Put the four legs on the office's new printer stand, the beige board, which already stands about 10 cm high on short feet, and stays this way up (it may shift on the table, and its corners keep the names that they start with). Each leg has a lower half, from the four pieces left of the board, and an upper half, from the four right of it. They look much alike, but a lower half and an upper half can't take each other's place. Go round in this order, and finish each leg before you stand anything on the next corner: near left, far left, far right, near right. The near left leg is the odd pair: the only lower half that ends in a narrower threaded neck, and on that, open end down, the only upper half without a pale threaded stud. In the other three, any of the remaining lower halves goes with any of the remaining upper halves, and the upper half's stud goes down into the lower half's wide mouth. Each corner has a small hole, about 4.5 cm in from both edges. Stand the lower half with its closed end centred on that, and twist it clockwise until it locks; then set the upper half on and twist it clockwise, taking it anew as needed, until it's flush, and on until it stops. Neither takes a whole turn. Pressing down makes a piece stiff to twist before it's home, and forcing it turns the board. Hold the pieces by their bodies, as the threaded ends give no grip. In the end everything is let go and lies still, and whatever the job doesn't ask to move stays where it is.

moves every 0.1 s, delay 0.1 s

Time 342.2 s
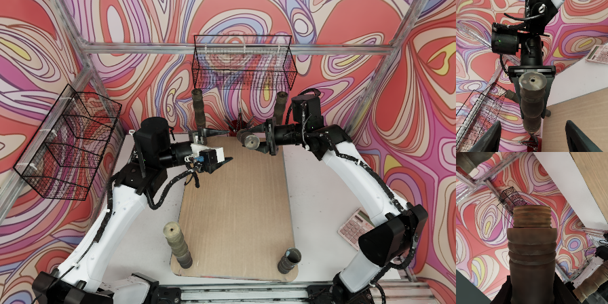C551 R513624369406531516514576437036 L504613352593511534514576436065

R500508502
R500508502
R500508502
R500508502
R500507502
R500505502
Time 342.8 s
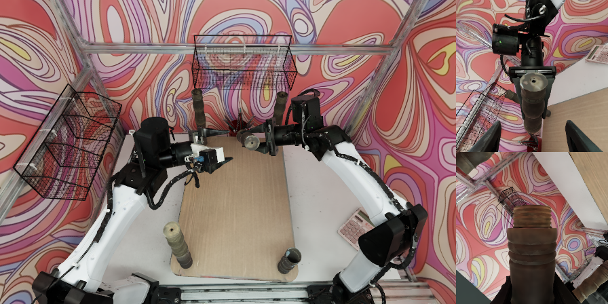C551 R513625369406531516514576436036 L504613352593511534514576436065

R500504502
R500503502
R500503502
R500502501
R500502501
R500502501 L509501502
R500502501 L518501504
R500502501 L526502507501499500500
